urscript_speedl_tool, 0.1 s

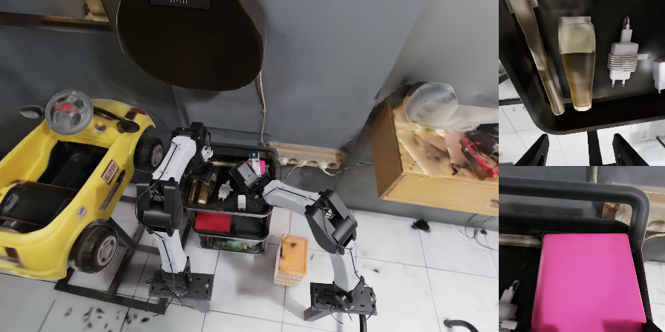R 29 892 558, 6 68 73, 100 -4 -5, 69. L -175 858 519, 1 100 -1, 95 -1 -30, 60. Camera 992, 1 83 56, 100 -1 0

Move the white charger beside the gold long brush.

speedl(in_tool([0.067, 0.010, -0.056, -0.01, 0.00, 0.05]), a=5) # right
rq_move(98) # right
speedl(in_tool([0.000, 0.000, 0.000, 0.00, 0.00, 0.00]), a=5) # left
rq_move(94) # left
